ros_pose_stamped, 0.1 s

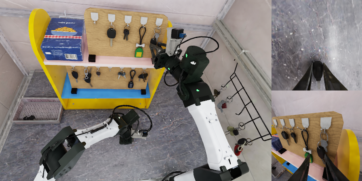R 464 -168 506, 91 41 -3, 41 -91 -7, 37. L 248 -106 28, -8 -38 -92, -99 10 4, 25. Camera 1 2 861, 57 -16 -81, -9 -99 14
right_pose: {position: {x: 0.4636, y: -0.1681, z: 0.5061}, orientation: {x: -0.706, y: -0.127, z: -0.676, w: 0.168}}
right_gripper: {position: 0.0367}
left_pose: {position: {x: 0.2479, y: -0.1065, z: 0.0280}, orientation: {x: 0.661, y: -0.724, z: 0.116, w: 0.160}}
left_gripper: {position: 0.0247}

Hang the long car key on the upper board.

right_pose: {position: {x: 0.4636, y: -0.1680, z: 0.5059}, orientation: {x: -0.707, y: -0.127, z: -0.675, w: 0.168}}
right_gripper: {position: 0.0377}
left_pose: {position: {x: 0.2833, y: -0.1106, z: 0.1315}, orientation: {x: 0.668, y: -0.689, z: 0.248, w: 0.132}}
left_gripper: {position: 0.0195}
